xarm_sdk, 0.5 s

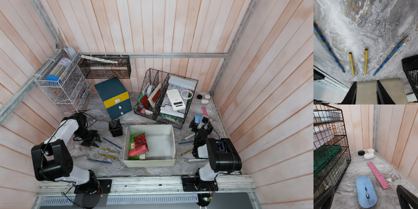R 357 -371 122, 93 -35 -10, -35 -93 -5, 97. L 221 309 83, -9 -33 -94, 96 -26 0, 31. Camera -120 -55 886, 63 -1 -77, -2 -100 0
right.set_servo_cartesian([357.0, -370.6, 122.0, -153.9, -83.7, -46.7])
right.set_gripper_position(850)
left.set_servo_cartesian([220.9, 309.5, 82.7, 179.8, 19.9, 74.7])
left.set_gripper_position(267)

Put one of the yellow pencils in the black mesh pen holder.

right.set_servo_cartesian([357.0, -370.6, 122.1, -153.7, -83.7, -47.0])
left.set_servo_cartesian([219.3, 297.6, 26.9, 179.9, 19.8, 74.9])
left.set_gripper_position(269)
